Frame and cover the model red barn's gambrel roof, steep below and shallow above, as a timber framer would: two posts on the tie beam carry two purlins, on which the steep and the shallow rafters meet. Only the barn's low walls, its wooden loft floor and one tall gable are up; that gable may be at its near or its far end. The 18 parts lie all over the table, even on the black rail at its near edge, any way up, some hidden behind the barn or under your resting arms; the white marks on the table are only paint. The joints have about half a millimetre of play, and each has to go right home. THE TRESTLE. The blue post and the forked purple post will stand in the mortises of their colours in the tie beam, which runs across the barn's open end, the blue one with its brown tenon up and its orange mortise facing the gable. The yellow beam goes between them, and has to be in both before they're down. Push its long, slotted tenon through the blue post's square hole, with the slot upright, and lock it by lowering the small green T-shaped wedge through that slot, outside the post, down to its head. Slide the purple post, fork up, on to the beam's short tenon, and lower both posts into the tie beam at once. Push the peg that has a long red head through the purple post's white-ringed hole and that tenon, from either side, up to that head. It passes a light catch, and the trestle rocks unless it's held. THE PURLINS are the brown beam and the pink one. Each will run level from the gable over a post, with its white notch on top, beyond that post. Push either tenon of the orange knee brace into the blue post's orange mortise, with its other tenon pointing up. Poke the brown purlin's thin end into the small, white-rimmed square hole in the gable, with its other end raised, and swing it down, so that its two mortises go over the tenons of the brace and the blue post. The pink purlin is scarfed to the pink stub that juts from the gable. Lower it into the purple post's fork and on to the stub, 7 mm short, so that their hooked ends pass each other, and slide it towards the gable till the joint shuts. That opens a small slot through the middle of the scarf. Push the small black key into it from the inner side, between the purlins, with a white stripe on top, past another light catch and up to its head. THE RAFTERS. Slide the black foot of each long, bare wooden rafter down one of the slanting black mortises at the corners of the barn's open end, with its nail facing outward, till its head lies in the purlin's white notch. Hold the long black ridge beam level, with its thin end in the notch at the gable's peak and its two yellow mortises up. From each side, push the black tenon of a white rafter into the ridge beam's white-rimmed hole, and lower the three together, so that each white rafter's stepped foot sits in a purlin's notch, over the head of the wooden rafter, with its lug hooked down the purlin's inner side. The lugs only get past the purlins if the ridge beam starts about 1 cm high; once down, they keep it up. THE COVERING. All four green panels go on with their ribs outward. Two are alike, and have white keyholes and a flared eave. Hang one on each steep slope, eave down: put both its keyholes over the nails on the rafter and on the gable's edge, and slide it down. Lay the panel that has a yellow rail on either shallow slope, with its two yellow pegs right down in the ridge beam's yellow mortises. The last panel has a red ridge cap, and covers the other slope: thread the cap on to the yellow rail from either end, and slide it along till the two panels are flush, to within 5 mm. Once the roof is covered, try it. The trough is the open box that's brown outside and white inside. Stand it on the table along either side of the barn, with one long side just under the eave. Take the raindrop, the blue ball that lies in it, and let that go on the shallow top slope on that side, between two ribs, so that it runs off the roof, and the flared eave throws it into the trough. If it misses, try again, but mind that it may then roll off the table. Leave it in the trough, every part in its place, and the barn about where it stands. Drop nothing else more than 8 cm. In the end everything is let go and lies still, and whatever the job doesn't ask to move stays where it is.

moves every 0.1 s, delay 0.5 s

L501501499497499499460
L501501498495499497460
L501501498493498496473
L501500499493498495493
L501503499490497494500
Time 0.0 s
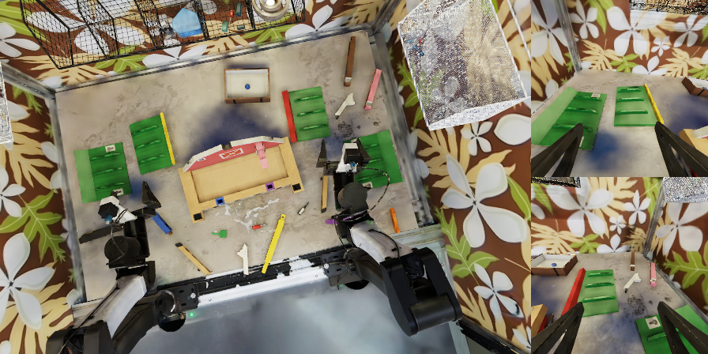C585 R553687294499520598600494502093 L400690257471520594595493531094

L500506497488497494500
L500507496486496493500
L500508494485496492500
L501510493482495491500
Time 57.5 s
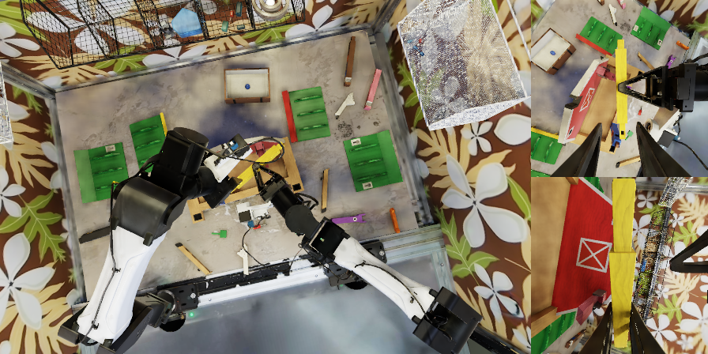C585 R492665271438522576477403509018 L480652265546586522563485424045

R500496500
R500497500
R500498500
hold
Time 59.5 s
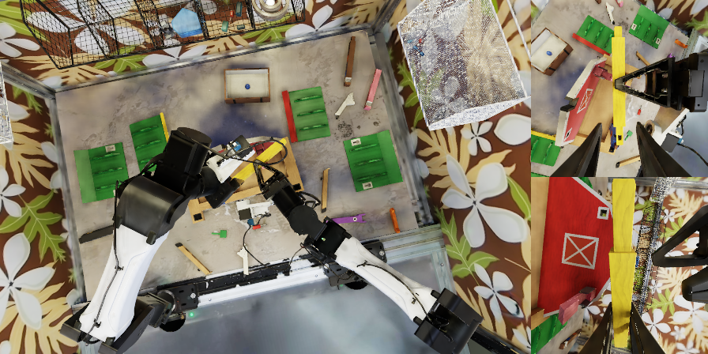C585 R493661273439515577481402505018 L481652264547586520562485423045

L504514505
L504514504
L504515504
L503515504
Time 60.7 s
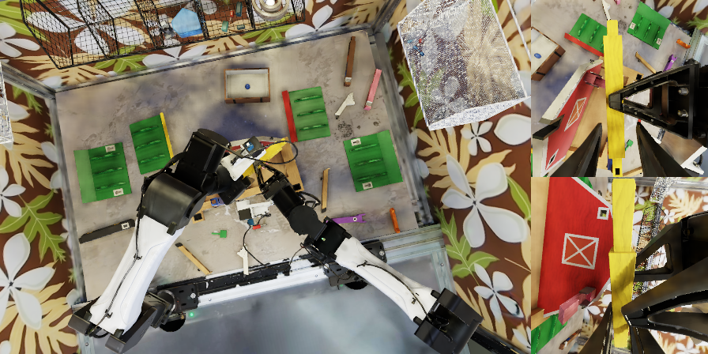C585 R493660273438515577481402505018 L487660266548586519560484422045

L499502501
hold
hold
hold
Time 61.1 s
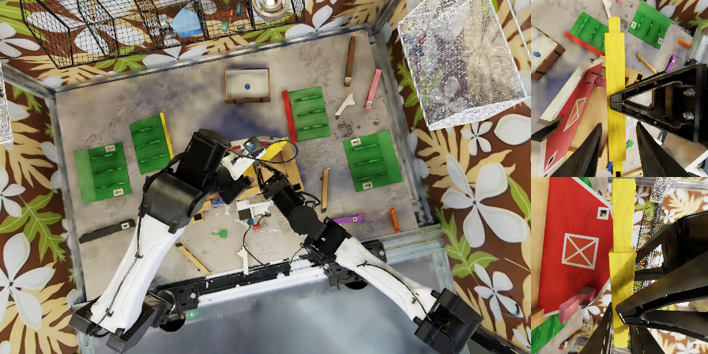C585 R493660273438515577481402505018 L487661266547586519561484423045

hold
L500499500500500499460
L500499500500500499460
L500500500500500499475
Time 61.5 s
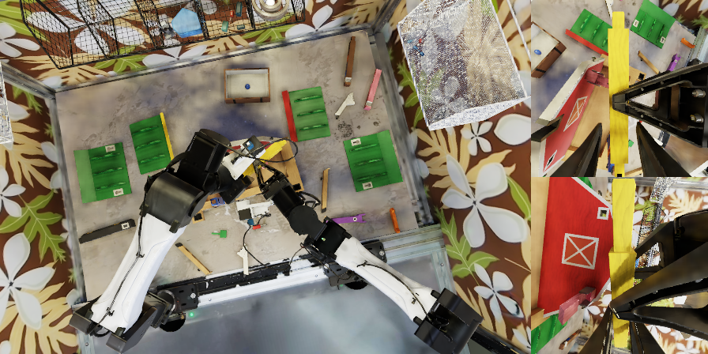C585 R493660273438515577481402505018 L486662266546586520562484423045

L500500500500500499481
L500499500500500499481
L500499499500500500481
hold
R499498499
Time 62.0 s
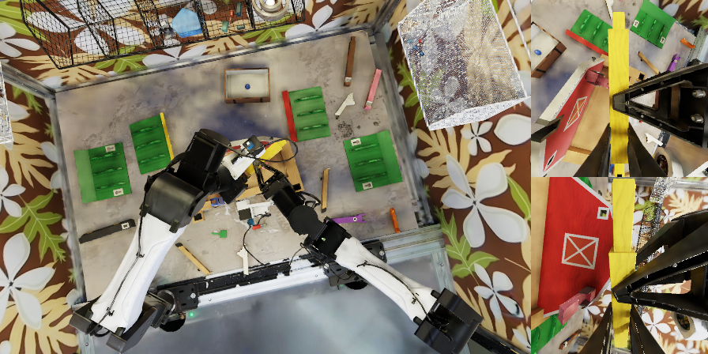C585 R493661273438515577481402505018 L486662267546586520562484423019

R499498500
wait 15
R501500501
R502502502500501499490
R501502501500501499514
R501502501500501499513
R501502501500501499511
R502507500
R502507500
R502507500
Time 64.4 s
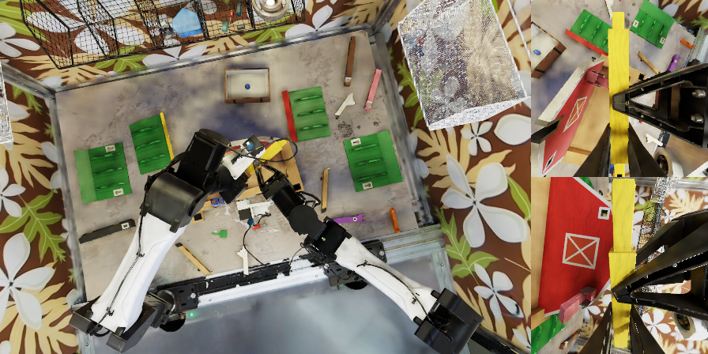C585 R493661273439516577481402505018 L486662267547586520562484423020

R502507500
R503507500
R503507501
R502507500
R501507499
R501507499
R501507499
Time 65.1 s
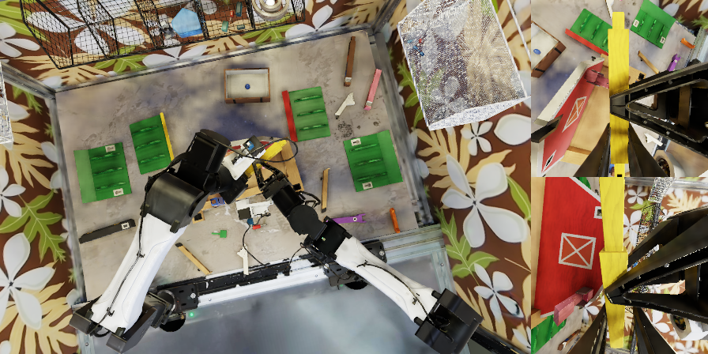C585 R493659273439515578482402504029 L487662266546586520563484424020

R501507499
R500507499
R500506499
R499504499 L500498502
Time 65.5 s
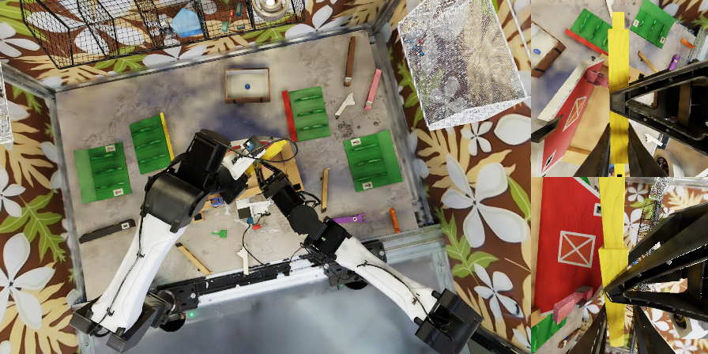C585 R493659273440515578482402504029 L486662266546586520563484424020

R499502499 L501498502
L501499501
L501499501
L501499501
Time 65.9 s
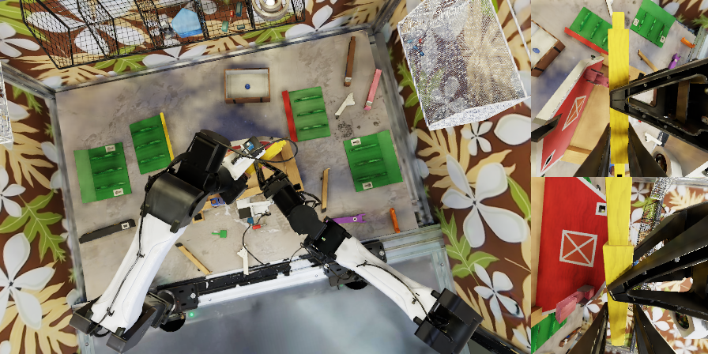C585 R493660273440515579481402504029 L486662266546587519563484424020

L501498501
L501499501
L501499501
hold
L501499501
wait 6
R506499492
R512497484
R517495477
R519491474
R518494484496502502500
R517498494492504502500
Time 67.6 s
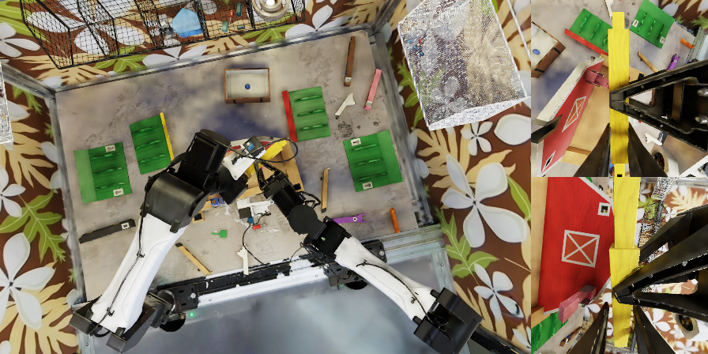C585 R493661273440516578480402505029 L487662266547586520562484424020

R516502501489505503500
R516501503488506504500
R517494504488507507500
R516487503488507509500
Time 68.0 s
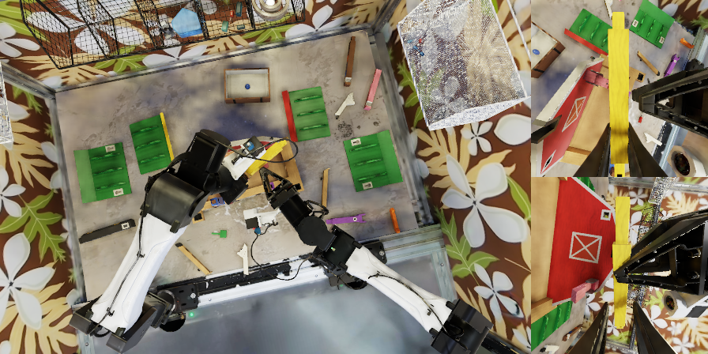C585 R498659267438515577481402504029 L487662266547586519562484423020

R516484503487507510500
R517485503486508510500
R519488502485508511500
R519490500484509511500
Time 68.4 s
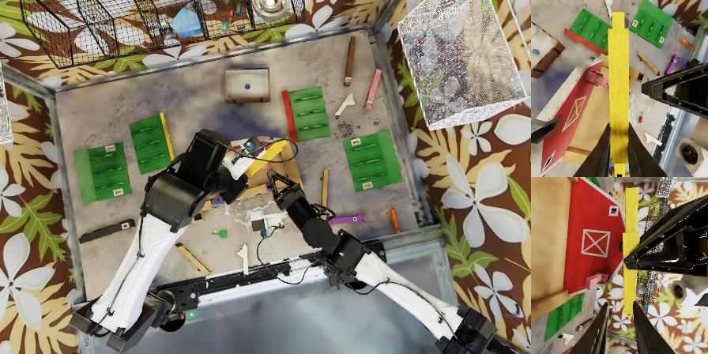C585 R502662266442523578481403514029 L487662266547586519562484423020

R523491499482510512500
R524490499481512513500
R527491498480513514500
R527493496479514514500
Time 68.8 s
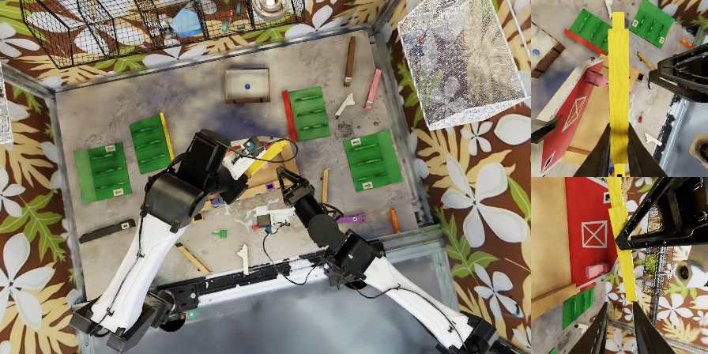C585 R508660268447529580489404527029 L487662266547586520562484423020

R528495494479514514500
R527495493479514515500
R527496491480515515500
R526496490480515515500
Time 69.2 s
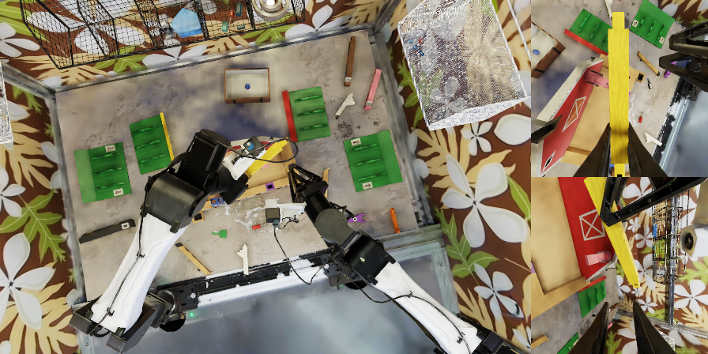C585 R514659269453538580502410544029 L487662266547586520562484423020

R525497489480516515500
R525497489481516515500
R524498488482517515500
R523499487482517515500
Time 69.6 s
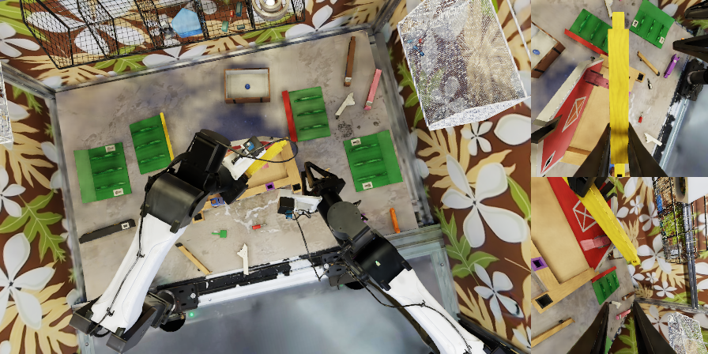C585 R523658270461548578519421558029 L487662266547586520562484423020

R522499487483518515500
R522499487483518515500
R521500486484518515500
R521500485484519514500
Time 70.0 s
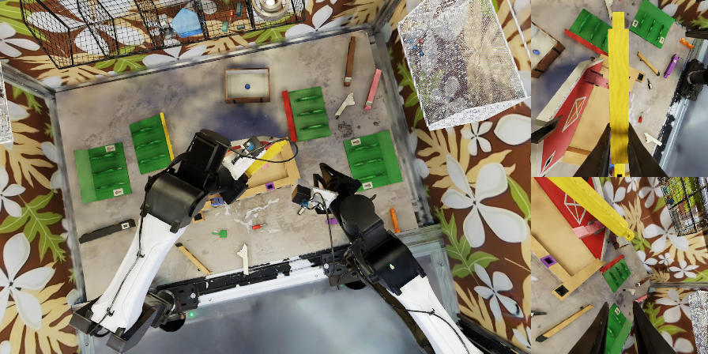C585 R532659269468559574539437567029 L487662266547586520562484423020

R519501485484519514500
R518501485485519514500
R517503485485519514500
R516504484485520514500
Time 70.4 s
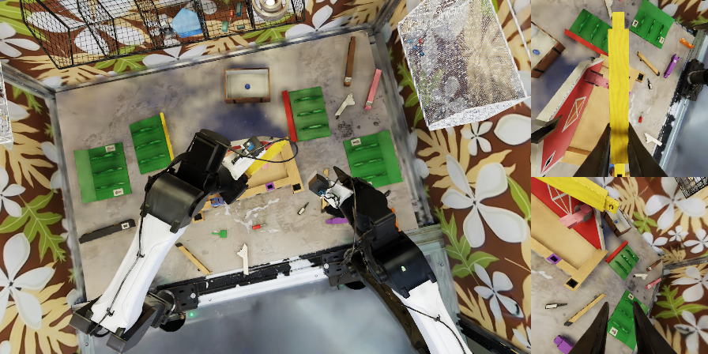C585 R540660268474568569558454567029 L487662266547586520562484423020

R515504484485520514519
R514504484486520514519
R513505484486521513510
R512506483486521513500
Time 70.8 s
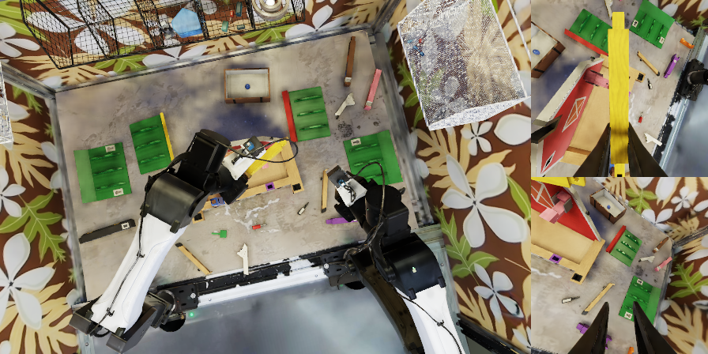C585 R547662265480575563575471559029 L487662266547586520562484423020

R511506484487521512500
R512505484487522512500
R510506484488522512500
R510507483487522512500
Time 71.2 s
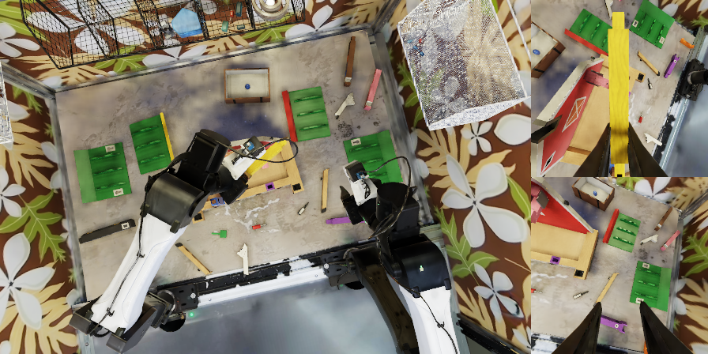C585 R553665262484581556589488544048 L487662266547586520562484423020

R508508483488522512500
R508511482487522511500
R506513482487522511500
R506516481486523511500
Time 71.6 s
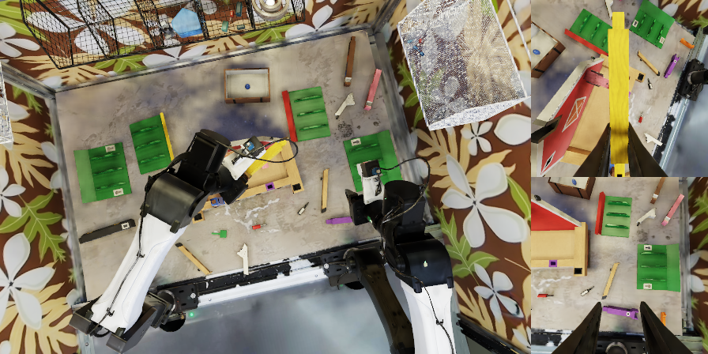C585 R558669259487587548597502524048 L487662266547586520562484423020

R505518480485523511500
R504518480485524511500
R503517480485524510500
R503517480486524510500
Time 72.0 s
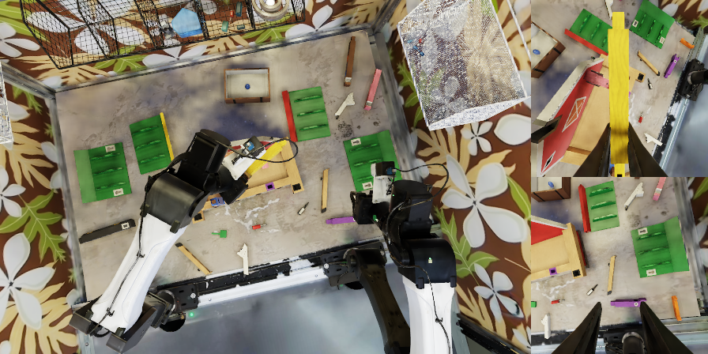C585 R562672256488590541599513501048 L487662266547586520562484423020

R502517480486524510500
R502517480486525509500
R500517480485524509500
R499517480486525509500
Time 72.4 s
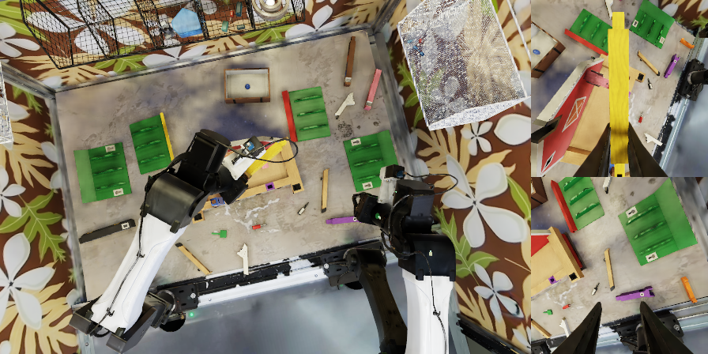C585 R565677253488594533595520477048 L487662266547586520562484423020

R499512484489518507500
R498510484490517506500
R498508486490516506500
R498510485490516506500
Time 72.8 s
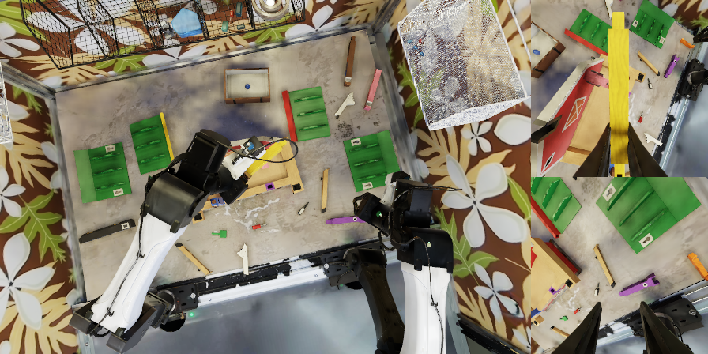C585 R567682249487596524585523453048 L487662266547586520562484423020

R498508486492512504500
R497507486492511504500
R497506487492511504500
R497507487492512504500
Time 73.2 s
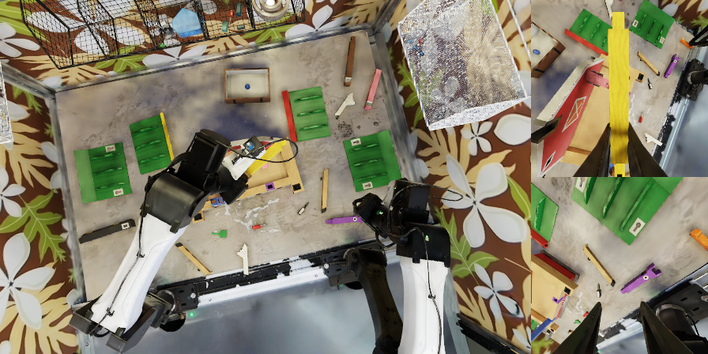C585 R567686247486597518573523436048 L487662266547586520562484423020

R498508486491513504500
R498506487492510504500
R498503490494506503500
R498501491496503502500
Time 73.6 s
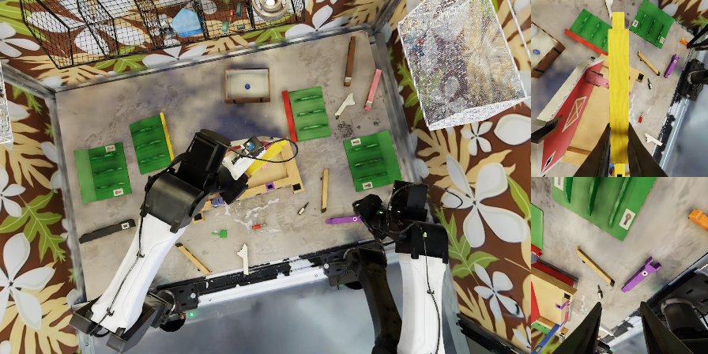C585 R567689245484598514564521426048 L487662266547586520562484423020

R497501491496502502500
R498501491496502501500
R498501491496501501500
R498500491497501501500
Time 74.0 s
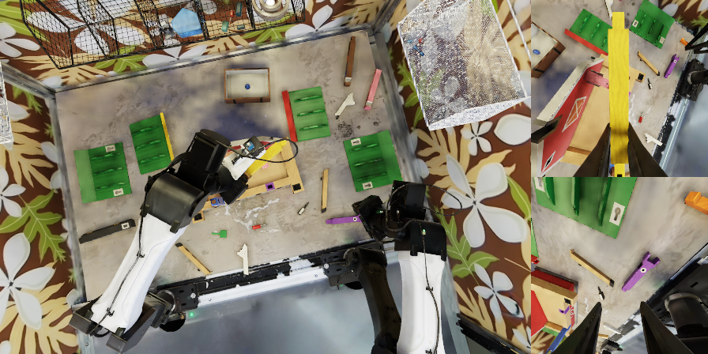C585 R567691244483598511556519419048 L487662266547586520562484423020

R498500493
R499500495
R500500498
hold
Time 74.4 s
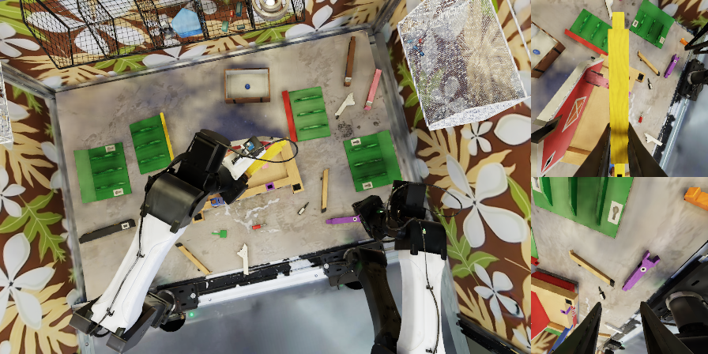C585 R567691243482598510554518418048 L487662266547586520562484423020

hold
hold
R499505498497507502500 L500500500
R499509495493514503500 L499500501
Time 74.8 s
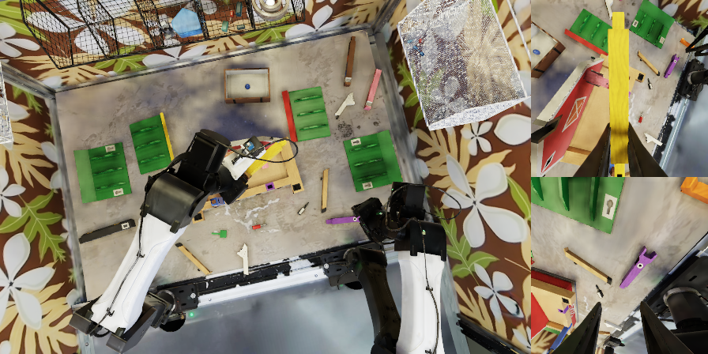C585 R567691241482598508554517417048 L487662266547586520562484423020

R498513492490519504500 L499500501
R497514492489522505500
R496514492489524505500
R496514493489525505500
R495514496491522504500
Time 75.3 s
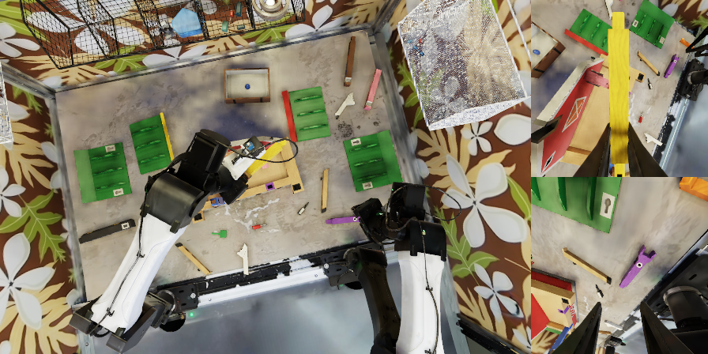C585 R567692240481598507551516415048 L487662266547586520562484423020

R495515497492519503500
R495515500495512502500
R496516502497507501500
R497511504500503500500 L493493499501498500490
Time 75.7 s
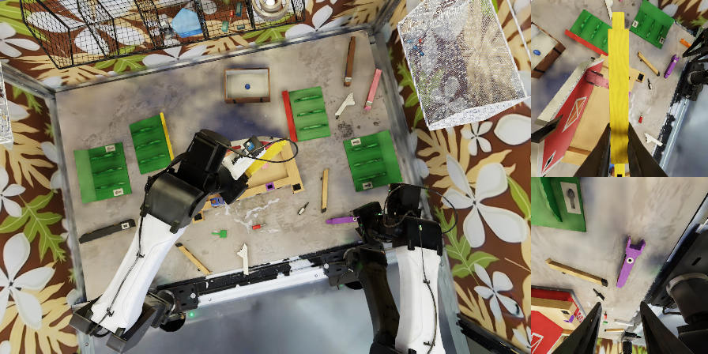C585 R566697237477597499532507405048 L487662266547586520562484423020

R498506504 L485486498502495500490
R499502504 L474476497504491499490
R500501503 L465468495505488499490
R499501502 L470474494504489499490
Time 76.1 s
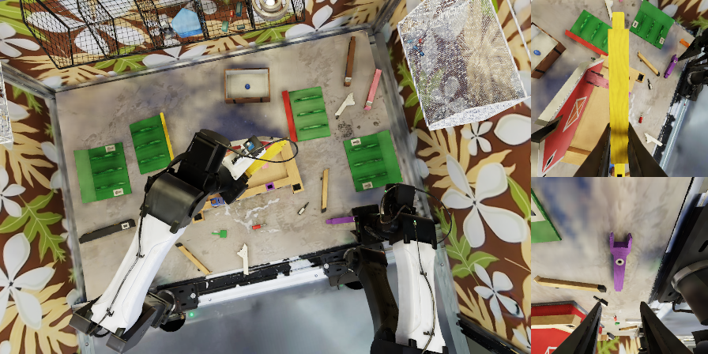C585 R565702235474596496514499401048 L487662266547586520562484423020

L470484492503489500490
L471497492501489501490
L470501495501488501490
L473497499503488500490
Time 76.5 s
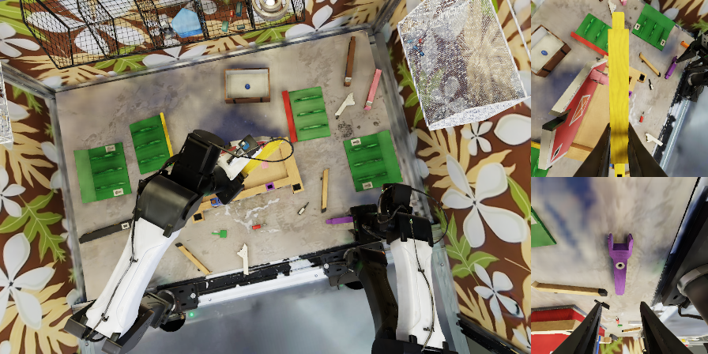C585 R565704235474596496512499401048 L483658266547585524565486425020

L483496502503491499490
L486499502503493499490
L487503502503493499490
L485506501502493500490
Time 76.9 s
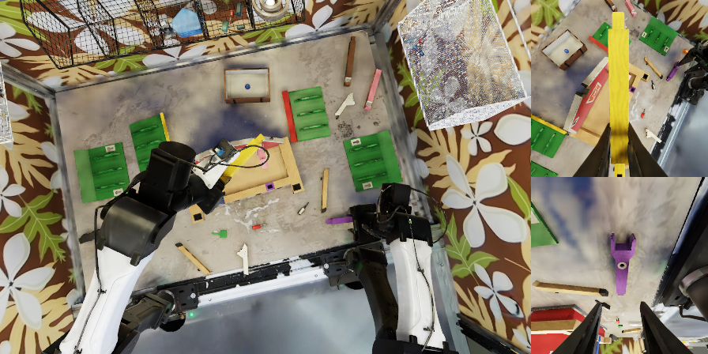C585 R564704236474597497512500401048 L474651263544584532571489431020

L486503501502493499490
L488500502503494499490
L488501502503494499490
L488502502503494499490
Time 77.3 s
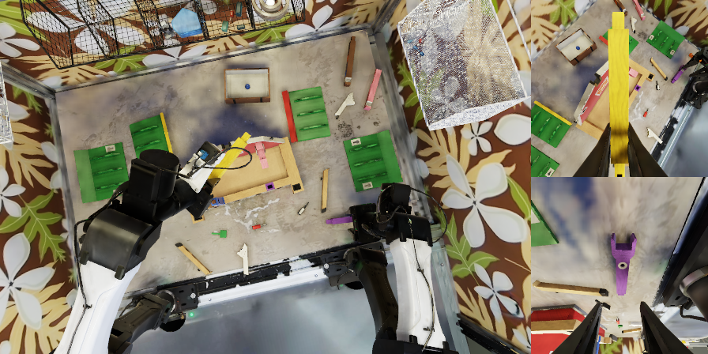C585 R564704236474597497513500401048 L469649262542582538576491436020

L490502502502495499490
L493502503502495499490
L496502503501496500490
L496503503501497500490
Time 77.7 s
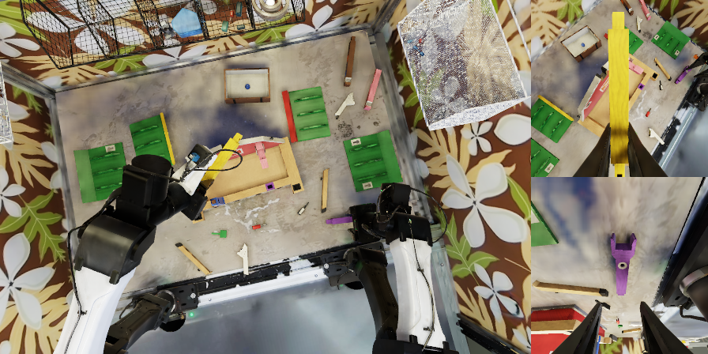C585 R564704236474597497513500401048 L466650262540582541579491439020

L497503502
L497503502
L497502501
L498500501
